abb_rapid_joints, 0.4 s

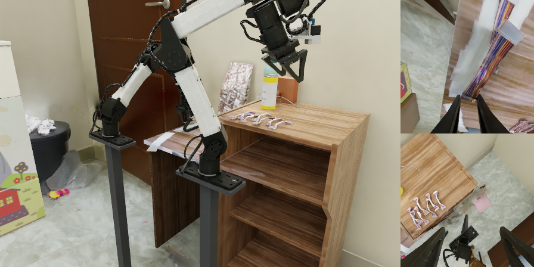R joints -57 66 93 -90 -8 -16, 135 -416 394, 37 -31 -88, -64 -77 0, 94. L joints 1 140 107 -59 0 -16, 455 255 47, -3 0 -100, 29 -96 -1, 28. Camera -644 -741 523, 73 59 -35, 63 -77 0
T_ROB_R: MoveAbsJ [-57.4,65.7,93.2,-89.7,-8.2,-15.5], vmax, fine, tool0;
T_ROB_R: g_MoveTo 94.0;
T_ROB_L: MoveAbsJ [0.7,139.7,107.5,-59.1,0.2,-16.5], vmax, fine, tool0;
T_ROB_L: g_MoveTo 28.4;

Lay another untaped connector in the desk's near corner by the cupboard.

T_ROB_L: MoveAbsJ [-1.9,135.8,101.2,-56.5,0.1,-12.2], vmax, fine, tool0;
T_ROB_L: g_MoveTo 24.5;
